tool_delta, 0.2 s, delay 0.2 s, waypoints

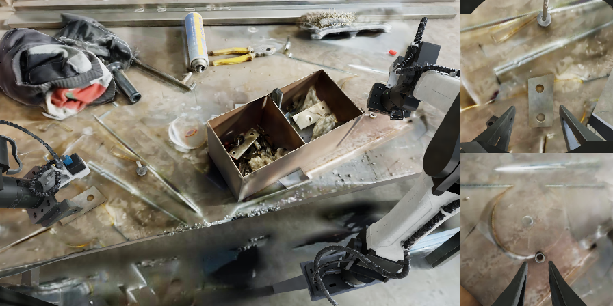R 434 652 486, 14 89 43, 95 0 -31, 31. L -336 652 216, 34 91 25, 59 1 -81, 67. Camera 700, 3 89 46, 100 -4 0

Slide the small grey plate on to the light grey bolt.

R500500500500501500501 L491507515498500500501
